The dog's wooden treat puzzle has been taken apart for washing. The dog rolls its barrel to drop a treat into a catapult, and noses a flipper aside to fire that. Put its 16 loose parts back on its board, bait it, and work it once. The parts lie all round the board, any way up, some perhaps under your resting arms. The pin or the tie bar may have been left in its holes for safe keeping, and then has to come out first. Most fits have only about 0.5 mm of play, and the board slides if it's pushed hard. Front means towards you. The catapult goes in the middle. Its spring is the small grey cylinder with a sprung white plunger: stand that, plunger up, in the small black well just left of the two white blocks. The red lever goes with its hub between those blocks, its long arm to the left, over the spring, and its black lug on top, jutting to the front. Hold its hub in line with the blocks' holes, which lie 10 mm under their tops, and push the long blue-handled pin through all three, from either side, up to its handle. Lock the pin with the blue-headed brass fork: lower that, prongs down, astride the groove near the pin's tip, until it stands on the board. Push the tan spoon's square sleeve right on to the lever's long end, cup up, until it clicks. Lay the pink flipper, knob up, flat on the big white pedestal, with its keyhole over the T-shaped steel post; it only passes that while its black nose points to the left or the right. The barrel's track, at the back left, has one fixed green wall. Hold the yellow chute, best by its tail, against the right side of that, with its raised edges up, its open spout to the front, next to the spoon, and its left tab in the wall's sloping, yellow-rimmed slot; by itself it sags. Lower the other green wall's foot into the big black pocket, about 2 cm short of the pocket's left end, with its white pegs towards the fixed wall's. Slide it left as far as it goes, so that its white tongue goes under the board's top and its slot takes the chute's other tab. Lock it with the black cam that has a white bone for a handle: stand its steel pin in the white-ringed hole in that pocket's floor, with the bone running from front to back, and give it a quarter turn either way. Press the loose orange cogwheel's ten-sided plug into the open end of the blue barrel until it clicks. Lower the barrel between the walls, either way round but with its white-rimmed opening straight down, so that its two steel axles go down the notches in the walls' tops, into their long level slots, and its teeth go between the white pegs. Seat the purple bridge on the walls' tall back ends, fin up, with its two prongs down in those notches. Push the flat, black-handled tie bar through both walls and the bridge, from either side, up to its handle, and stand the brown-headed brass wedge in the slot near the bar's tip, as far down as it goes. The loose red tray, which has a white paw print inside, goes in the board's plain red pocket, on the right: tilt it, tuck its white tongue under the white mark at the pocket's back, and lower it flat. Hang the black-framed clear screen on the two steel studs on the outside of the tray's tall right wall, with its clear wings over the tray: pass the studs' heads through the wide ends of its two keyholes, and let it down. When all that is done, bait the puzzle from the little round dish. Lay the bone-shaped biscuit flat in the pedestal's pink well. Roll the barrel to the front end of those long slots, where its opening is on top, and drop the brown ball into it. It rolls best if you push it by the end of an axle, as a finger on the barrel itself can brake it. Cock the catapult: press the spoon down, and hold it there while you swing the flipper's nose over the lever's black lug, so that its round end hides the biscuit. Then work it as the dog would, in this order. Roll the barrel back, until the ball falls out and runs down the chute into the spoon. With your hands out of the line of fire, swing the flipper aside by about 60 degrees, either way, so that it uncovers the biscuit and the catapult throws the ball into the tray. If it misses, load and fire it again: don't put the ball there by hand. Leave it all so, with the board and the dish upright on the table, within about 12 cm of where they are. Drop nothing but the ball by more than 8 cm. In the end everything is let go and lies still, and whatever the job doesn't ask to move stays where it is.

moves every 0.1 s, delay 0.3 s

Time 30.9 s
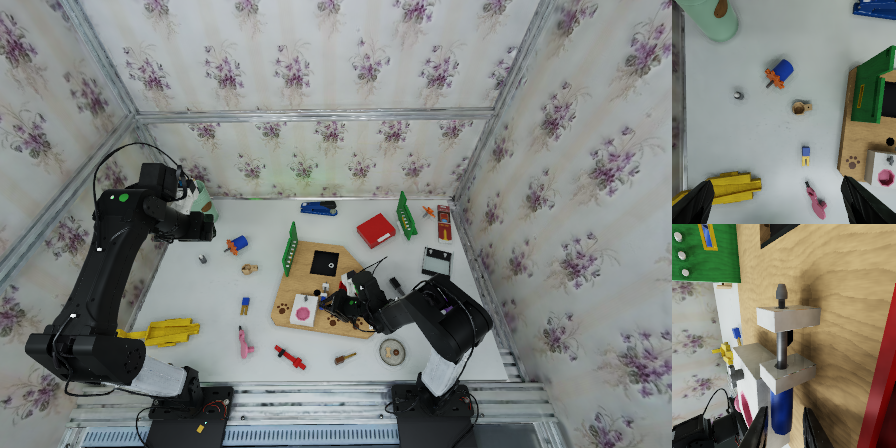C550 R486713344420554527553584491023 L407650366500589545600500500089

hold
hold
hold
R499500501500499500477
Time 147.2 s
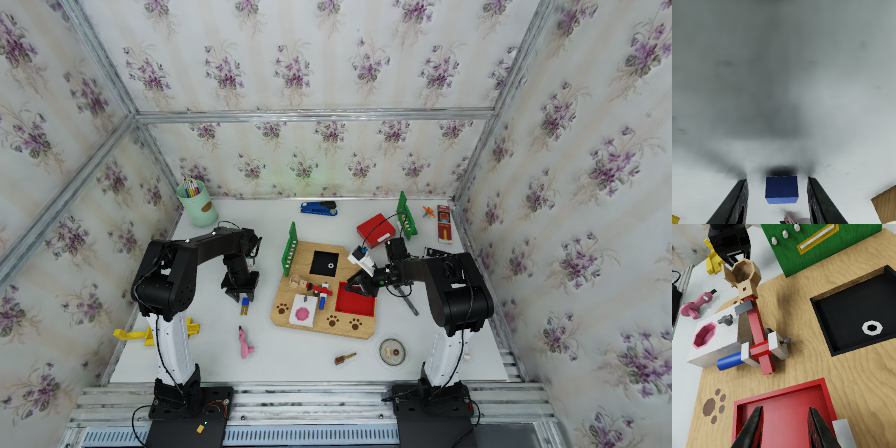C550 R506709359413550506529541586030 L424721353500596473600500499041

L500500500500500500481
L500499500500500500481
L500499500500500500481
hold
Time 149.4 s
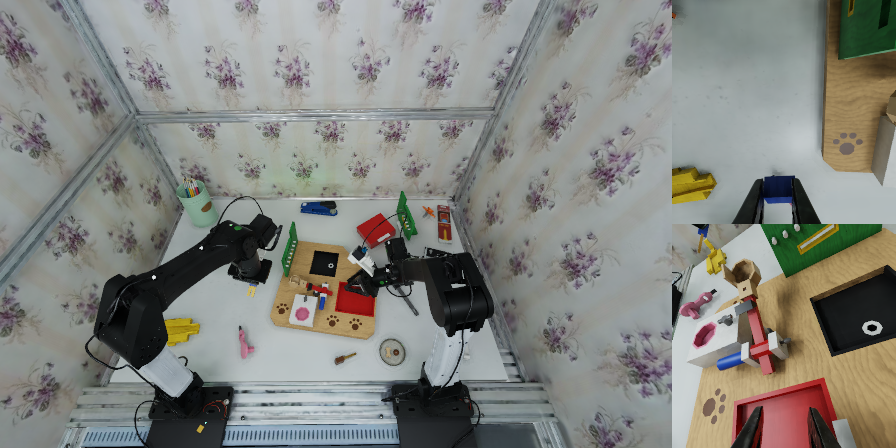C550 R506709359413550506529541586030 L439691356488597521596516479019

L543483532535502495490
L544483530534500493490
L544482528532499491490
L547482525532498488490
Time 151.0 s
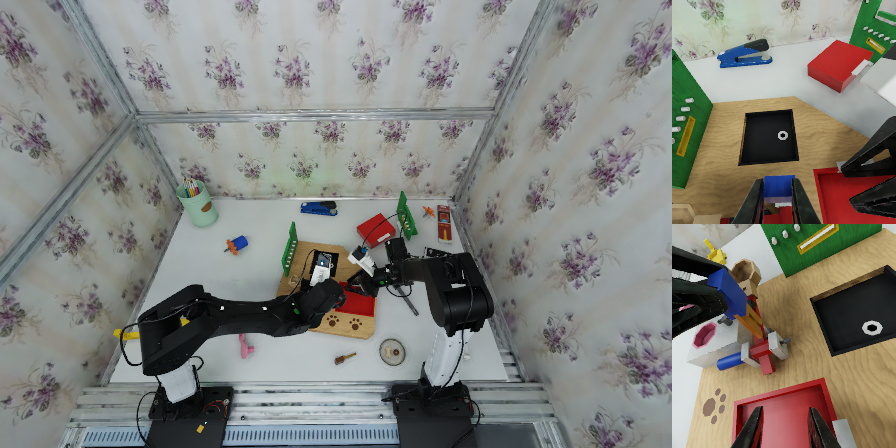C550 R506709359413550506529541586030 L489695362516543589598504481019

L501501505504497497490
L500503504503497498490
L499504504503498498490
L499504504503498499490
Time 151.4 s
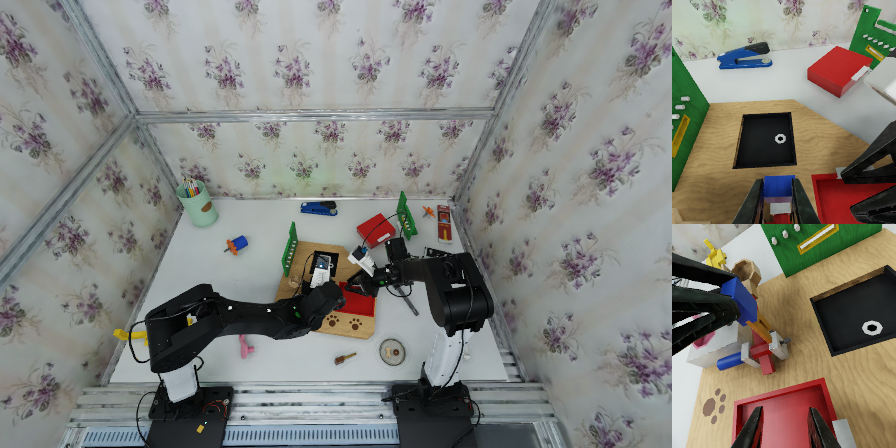C550 R506709359413550506529541586030 L489695362516540590598501482019

L499504504503498499490
L499505503502498499490
L499505503502498500490
L499505503502498500490
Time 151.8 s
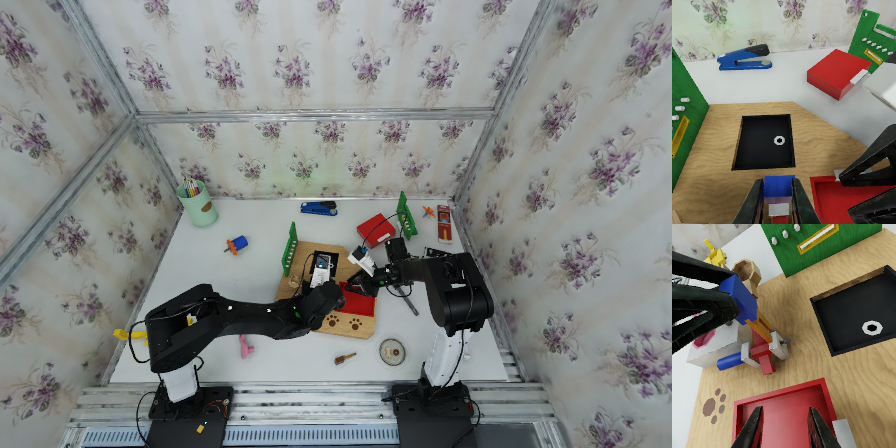C550 R506709359413550506529541586030 L490695362517540590598500482019

L499505503502498500490
L499505503502498500490
L499505503502498500490
L499505503502498500490
L499503503
L499501502
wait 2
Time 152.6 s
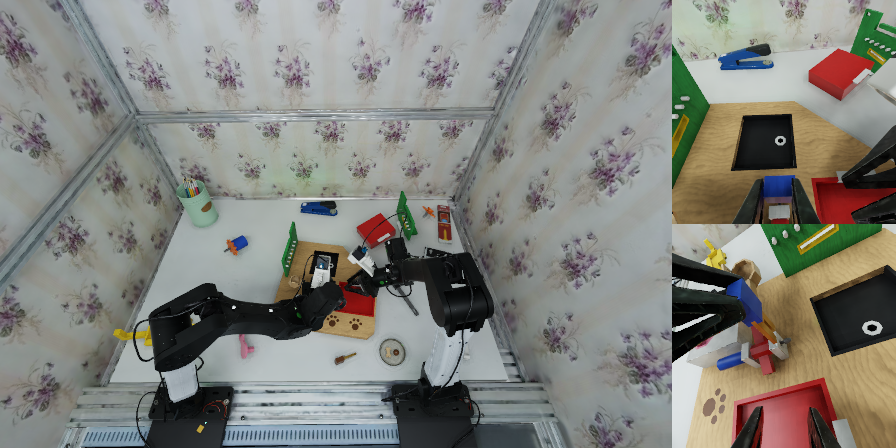C550 R506709359413550506529541586030 L490696363515539591599501483019

hold
hold
L499502500
hold
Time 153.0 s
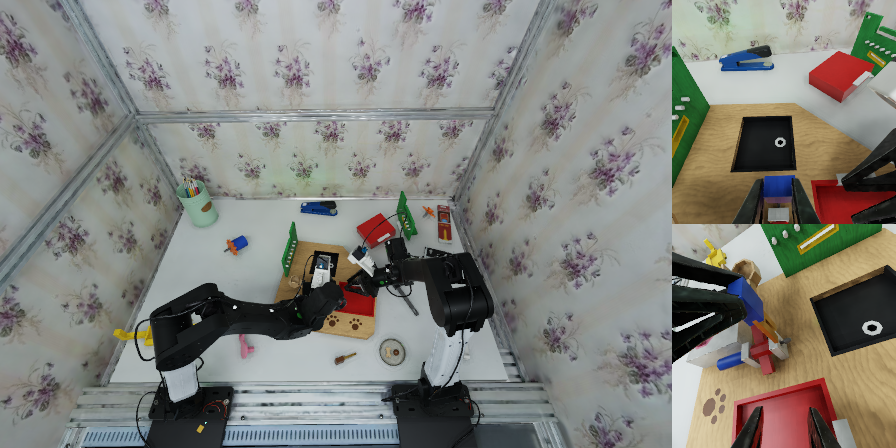C550 R506709359413550506529541586030 L490696363515538591599500484019

hold
hold
hold
L499503501
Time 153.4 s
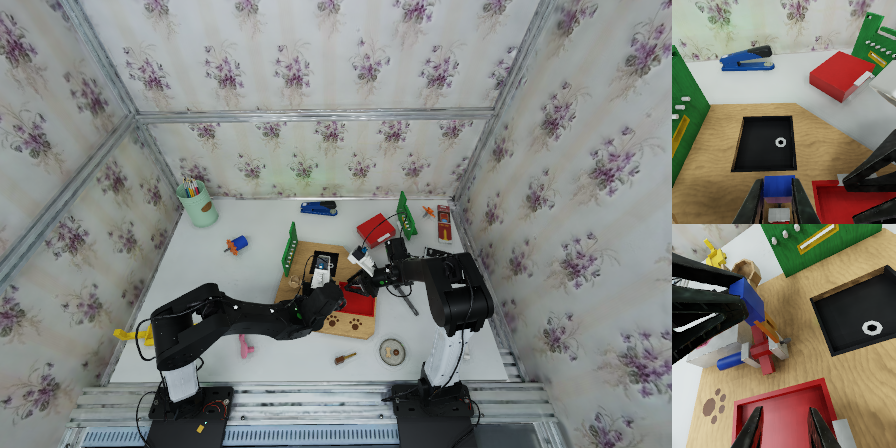C550 R506709359413550506529541586030 L489696363515538591599500484019

L499506502
L499506501499500501490
L500507500
L500507500
L500506500
L500504500
hold
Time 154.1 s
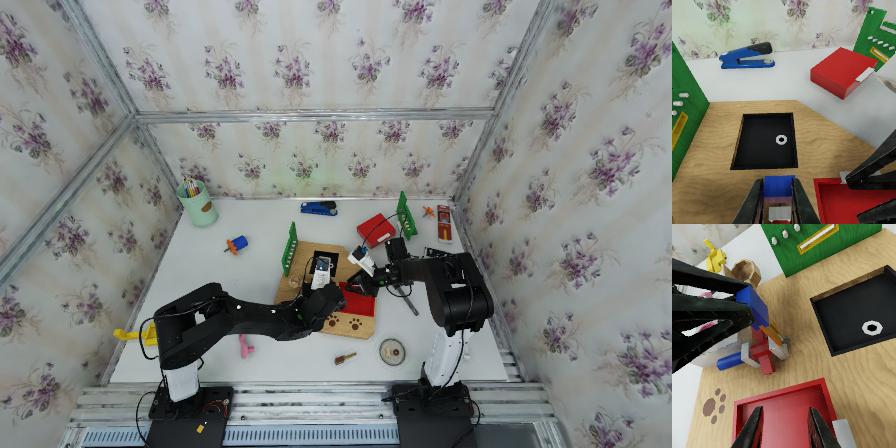C550 R506709359413550506529541586030 L489698363515539591599501484019

hold
hold
hold
L501500499
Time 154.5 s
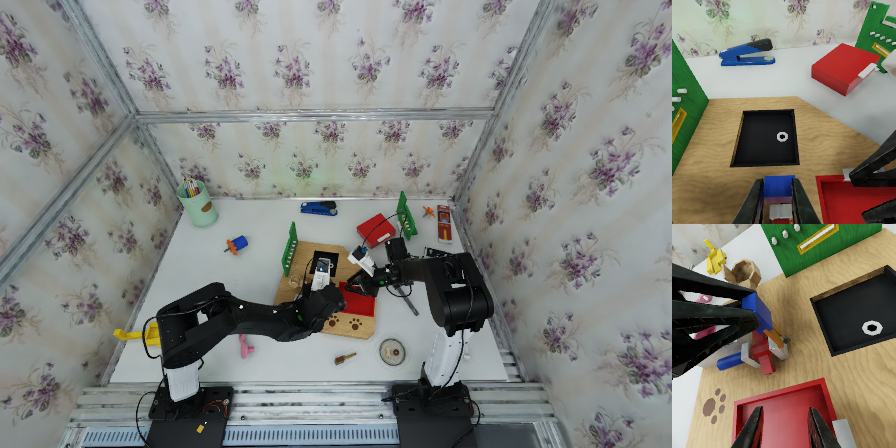C550 R506709359413550506529541586030 L489700363514539591599501484019

L501502497
L501504497
L500505498
L500506499
L500506499
L500507499
L500506499
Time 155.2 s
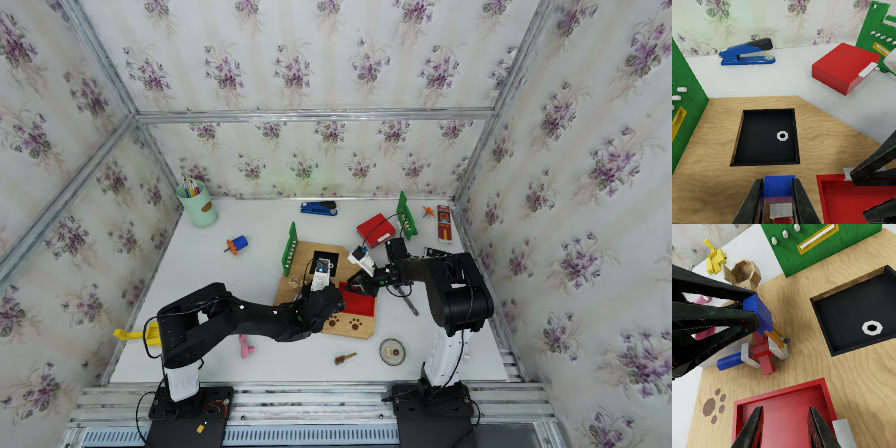C550 R506709359413550506529541586030 L489701363514539591599501484019

L501504499
L501502499
hold
hold
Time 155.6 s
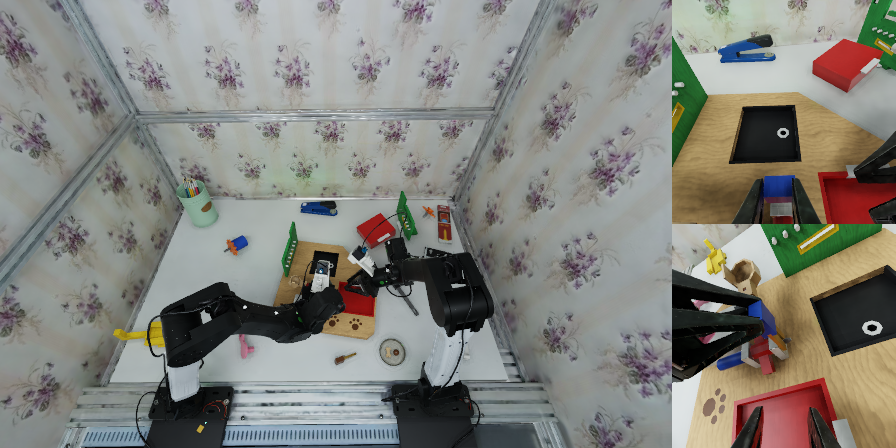C550 R506709359413550506529541586030 L489702363514539591599501484019

hold
hold
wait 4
L500503500
L500505500
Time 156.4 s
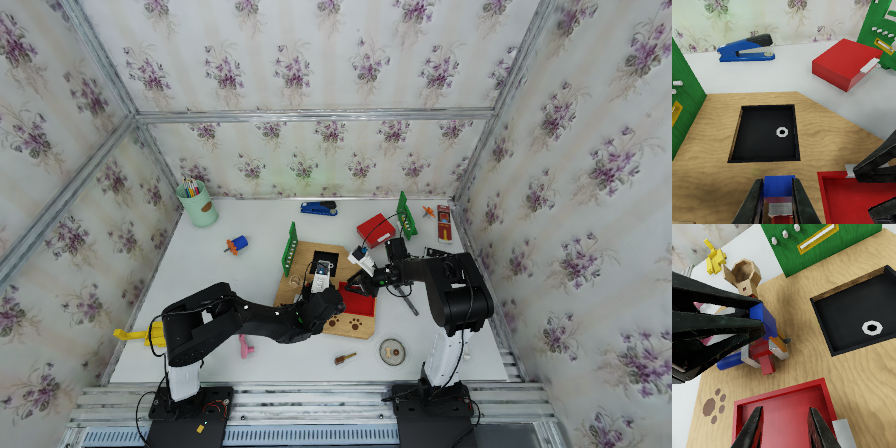C550 R506709359413550506529541586030 L489703363515539591599501484019

L500507500
L500508500
L500508500
L500508500
L500505500
L500502500
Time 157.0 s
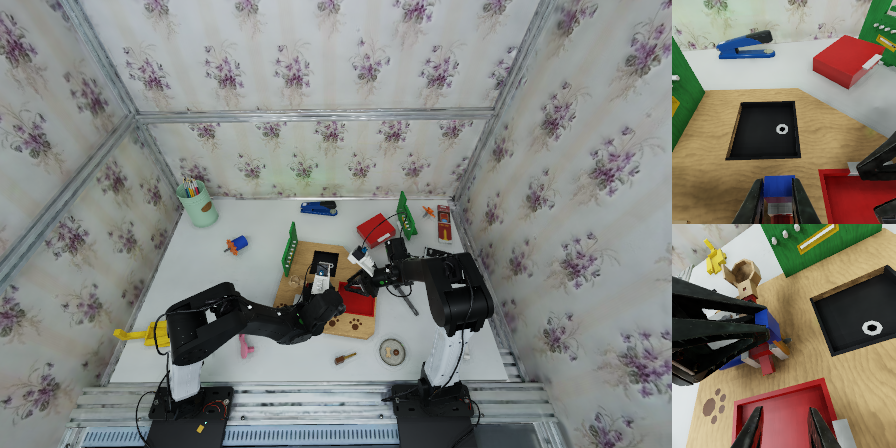C550 R506709359413550506529541586030 L489705363514539591599501484019

hold
hold
R519490510497508497520 L500501500500500500514
R538481521494516493520 L500500500500500500510
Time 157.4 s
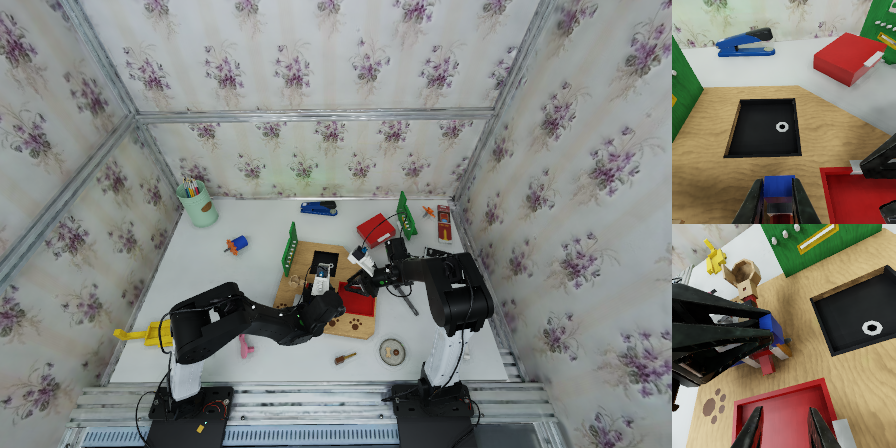C550 R506709359413550506529541586030 L489706363514539591599501484019

R561467526491524489511 L499496490500500500509
R573456526490528486500 L497492481
R577454510486528485500 L495485471498500501500
R578458494482528485500 L493475467497499501500
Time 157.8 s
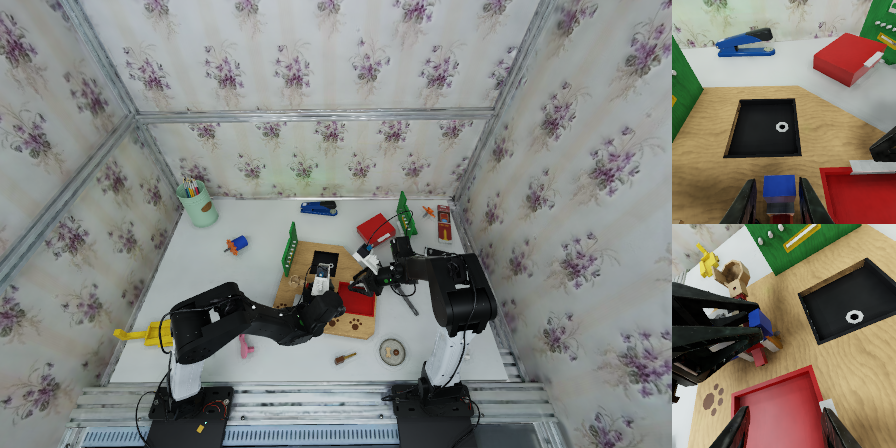C550 R515705364417553514541544580049 L489706362514539591599501484030

R575461476478528486500 L489473475492497503500
R572461464476529487500 L484481482488495506500
R562462454476527489500 L476492488482494510500
R553464448477525491500 L471498489479493512500
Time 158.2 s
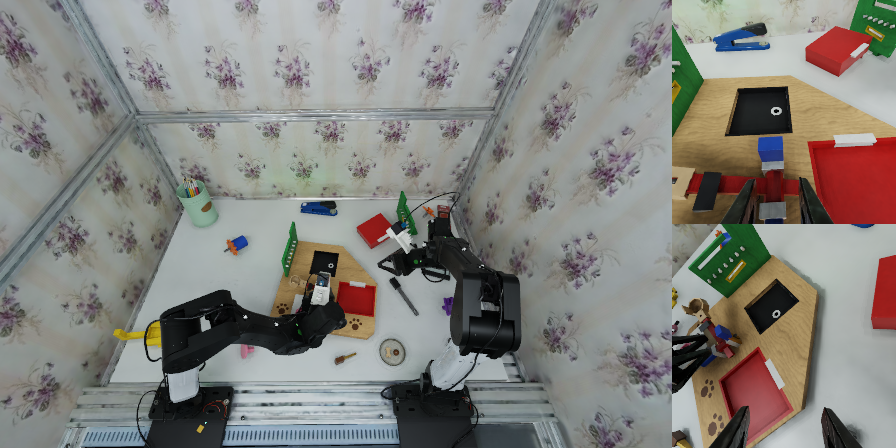C550 R540689370432565533569542559049 L489702352517541590598500481030

R539471447479521493500 L463501486475492513500
R530475449481518494500 L455502484472490513500
R516485462486511496500 L447503479469487514500
R507492476490506498500 L441502474468485514500
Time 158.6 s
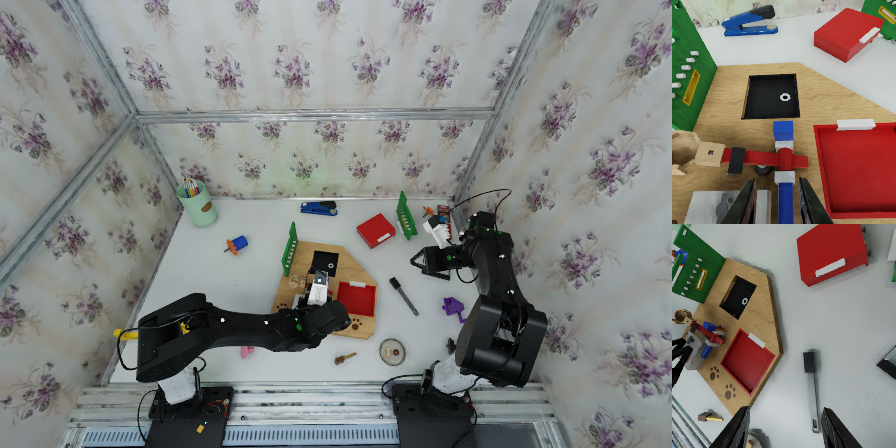C550 R560676359448576538585543530049 L484701349508556582599506487030

R501498486493502499500 L435501466466481515500
R501499492496501499500 L430499460465478516500
R502498495498501498500 L424495452463473517500
R502497497 L419493446462470519500
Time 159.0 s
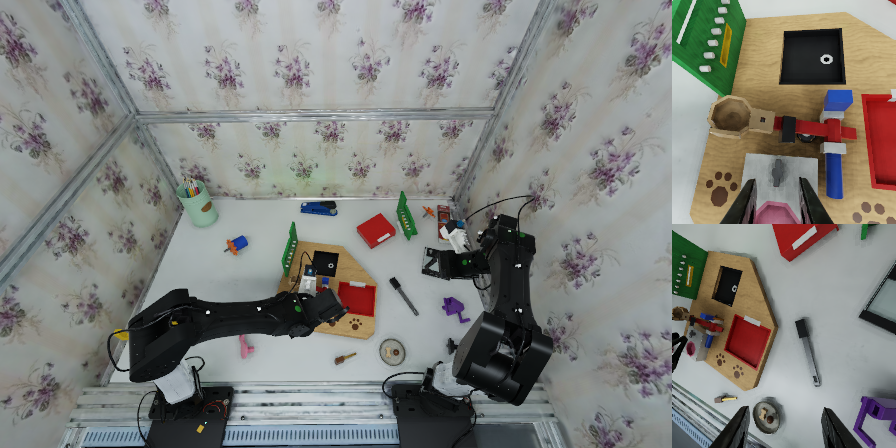C550 R563673351452581534588544519049 L471703345490576564599516497030

R502497497 L420497442463468520500
R502497497 L423500440464467521500
R502497497 L436511450472474517500
R502497497 L446522460479481514500
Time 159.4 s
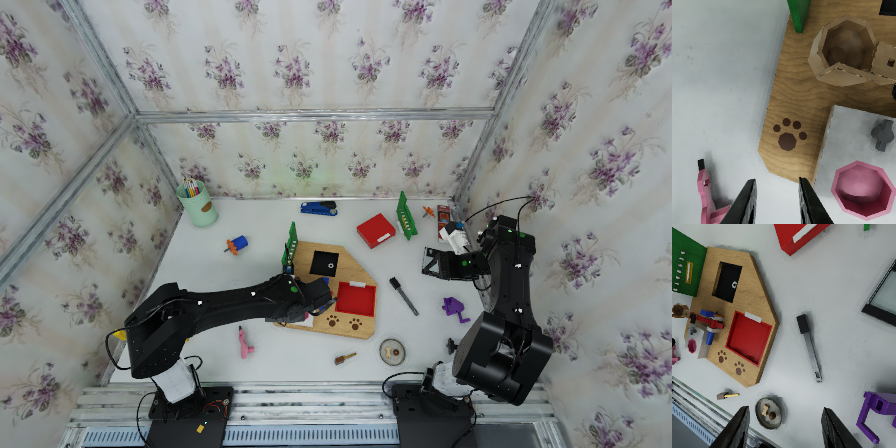C550 R563673350452581533588544518049 L452704335465588532594531515030

R501497497 L462515470486489509500
R501497498 L479505482491494506500
R500497499 L492496491495496502500
R500497499 L493494492495497502500
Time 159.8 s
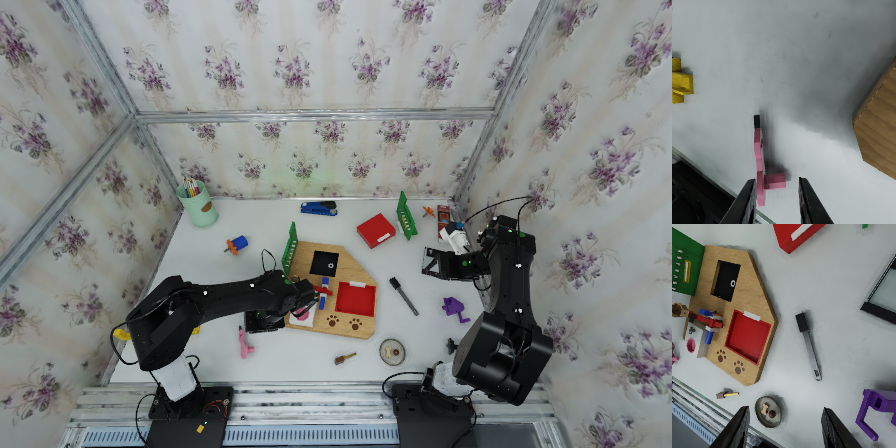C550 R563673350453582533588543517049 L435710324449586504584548526030

R500497500 L492494492495497503500
R500498500 L491493492495497503500
R500498500 L491493492495497503500
R500498500 L491493492495497503500
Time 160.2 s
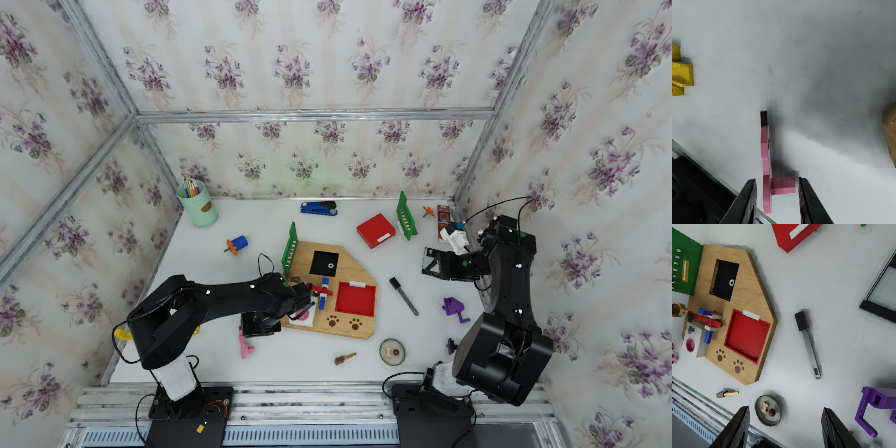C550 R563673350454583532589543517049 L435711324450587504584547526030

R500498500 L491493492495498503500
R500498500 L491493492496498503500
R501498500 L491493492496498504500
L491493492495498504500
L491493492495498504500
L491493492495498504500
L490493492495498504500
L491493492495498504500
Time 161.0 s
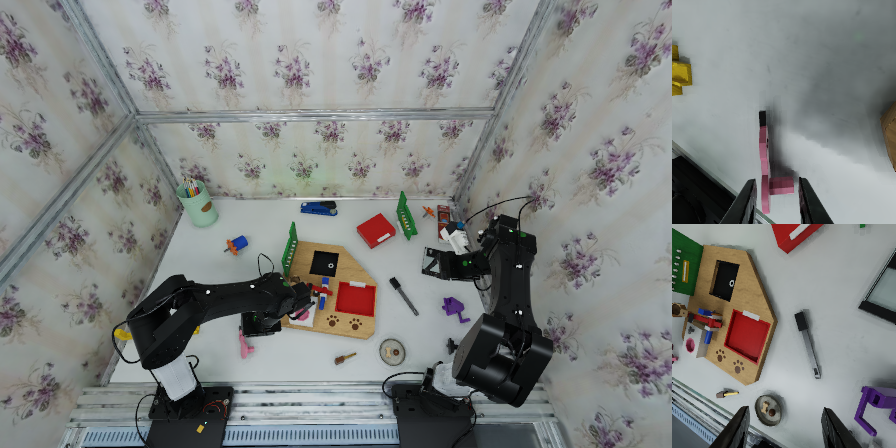C550 R564672350454582533589543517049 L436711324451587503584547527030

L491493492495498504500
L491493492495498504500
L491493492496498504500
L491492492496498504500
L492493493496498503500
L493493493496499503500
L493493494497499503500
L493493494497499503500
L493494494497499503500
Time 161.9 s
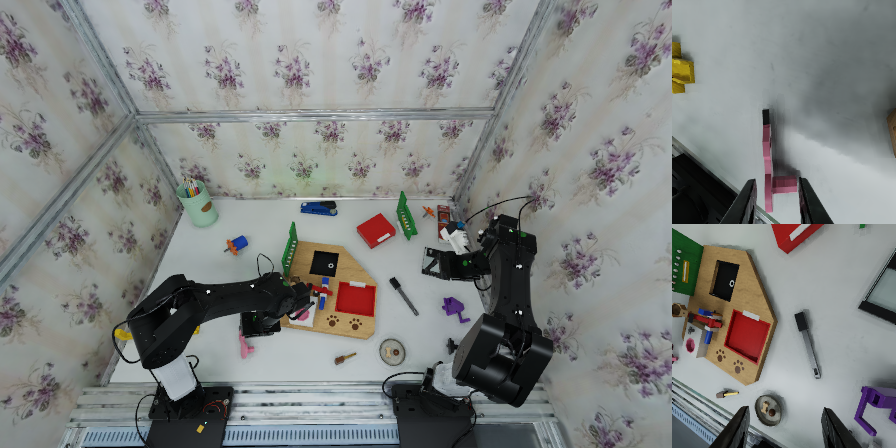C550 R564672350454582533589543517049 L435711324450587502584548527030

L493494494497499503500
L493494494497499503500
L489501496497499503494
L485507498496499503494
L483512499497499503500
L485514500497501503500
L491511501498502502500
L493509502
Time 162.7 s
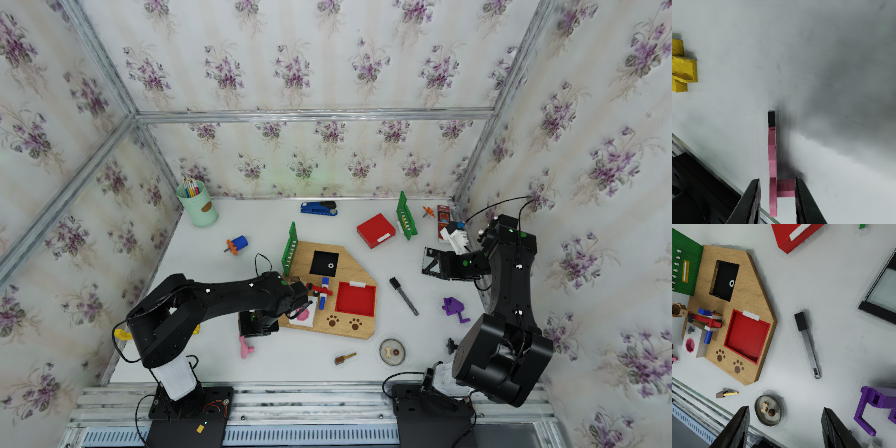C550 R564672350454582533589543517049 L432712323449586499582550528024

L493508501
L491508500
L491508500
L491508501
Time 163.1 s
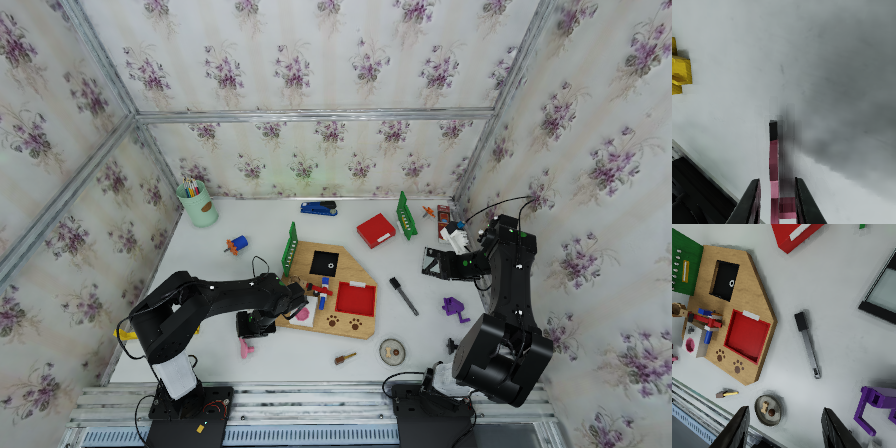C550 R564672350454582533589543517049 L430716324449586498582550527024

L492506501
L493504501
L494503501
L494502501
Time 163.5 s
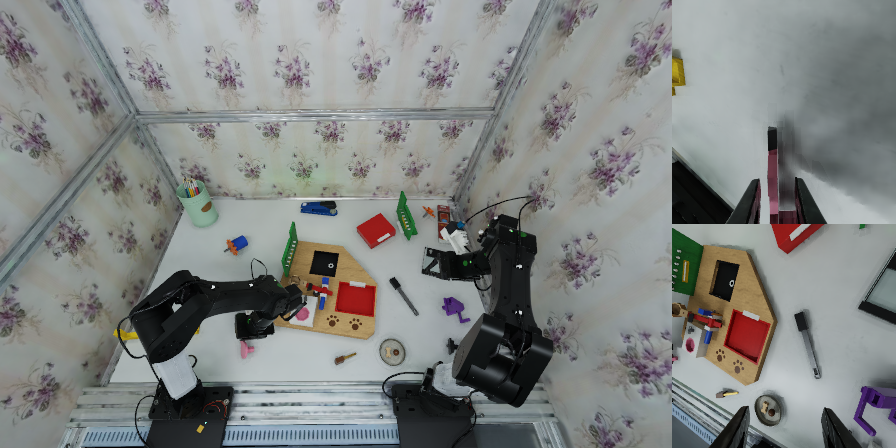C550 R564672350454582533589543517049 L429718323449586497582550527024

L494501501500502502500
L494501500500502502500
L494500500500502503500
L494500500500502503500
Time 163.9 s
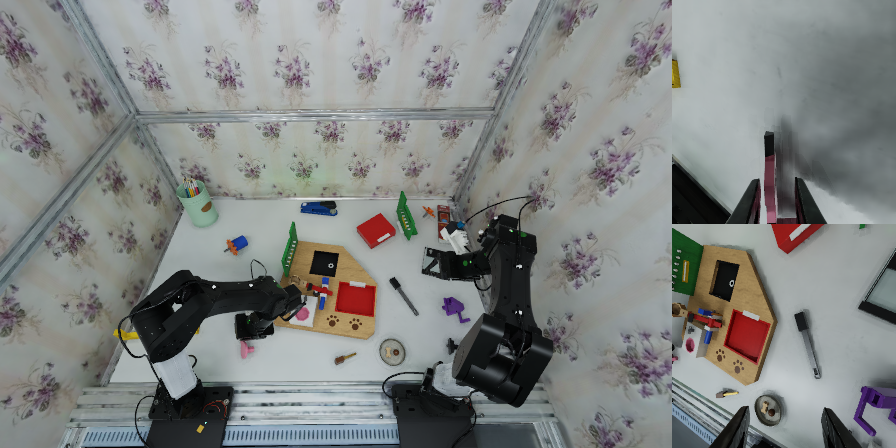C550 R564672350454582533589543517049 L429719324449586498583549527024

L494499500500502503500
L494499500500502503500
L494499500
L495499500
L495499500
L495499500
L495499500
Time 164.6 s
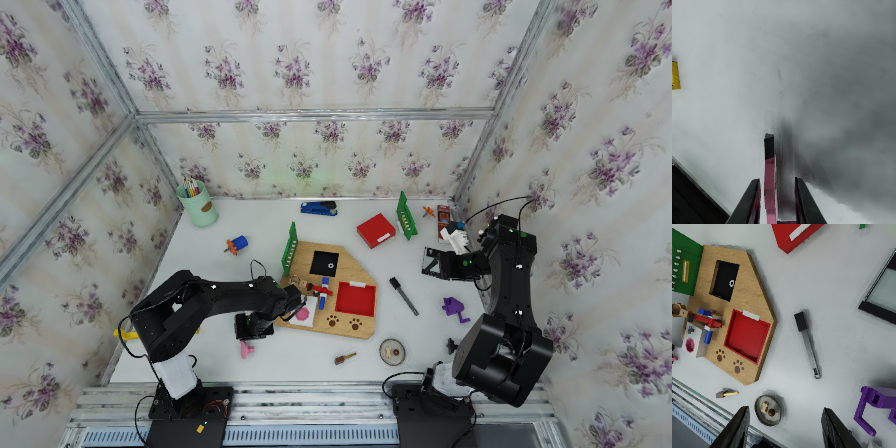C550 R564672350454582533589543517049 L429719324449586498582550527024

L495499500
L495500499
L496500499
L497500498
L498500499
L498499499
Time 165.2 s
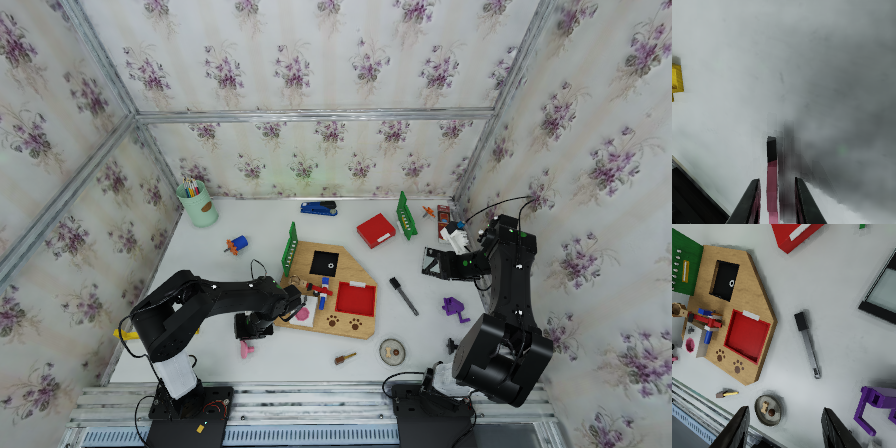C550 R564672350454582533589543517049 L428719324448585499582551527024

L498500499
L498500499
L498500499
L498500498
L498500498
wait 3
L500499500500500500476
